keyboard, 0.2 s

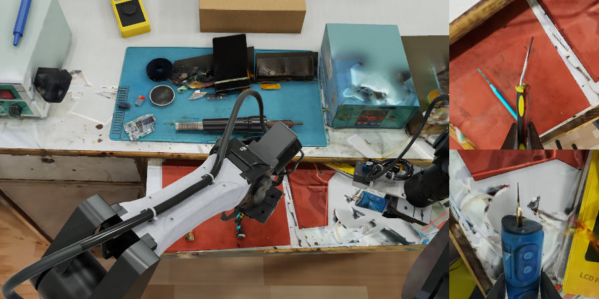R 326 777 269, -20 98 7, 34 0 94, 30. L 60 769 273, 12 98 16, 83 -2 -55, 9. Camera 837, 1 89 45, 100 -1 0

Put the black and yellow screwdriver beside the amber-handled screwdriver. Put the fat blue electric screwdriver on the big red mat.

R> x30 L> a30 f22 s7 i1 q18 x9
